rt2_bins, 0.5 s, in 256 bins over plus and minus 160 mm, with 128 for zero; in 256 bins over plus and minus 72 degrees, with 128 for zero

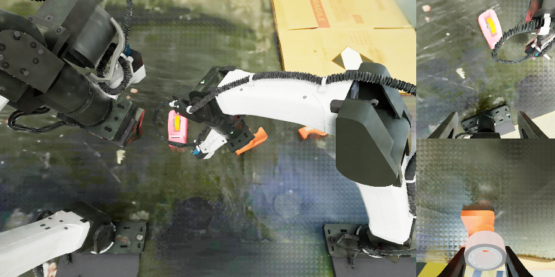R 252 -22 48, 20 -38 -90, 88 48 -1, 43. L 179 226 229, 22 -10 -97, -42 -91 0, 68. Camera -30 61 595, 45 1 -89, 1 -100 0

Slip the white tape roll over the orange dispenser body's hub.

0 129 125 127 131 129 129 255 128 128 128 128 128 128 67
